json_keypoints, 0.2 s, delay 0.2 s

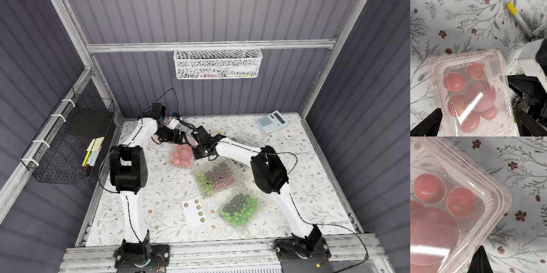R 450 83 44, 44 29 -85, 36 -92 -13, 0. L 471 179 124, 23 -46 -86, -43 -84 34, 87. Camera -127 64 870, 64 -2 -77, -4 -100 -1
{"right": {"points": [397.2, 48.3, 146.2, 446.4, 92.6, 45.6, 453.6, 74.1, 43.0]}, "left": {"points": [443.9, 234.5, 227.1, 448.0, 134.4, 142.2, 494.3, 223.6, 106.3]}}

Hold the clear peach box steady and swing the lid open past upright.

{"right": {"points": [397.7, 46.3, 147.1, 447.0, 89.7, 46.2, 454.0, 71.0, 43.6]}, "left": {"points": [428.3, 308.0, 214.8, 447.5, 195.3, 153.0, 475.4, 274.2, 98.5]}}
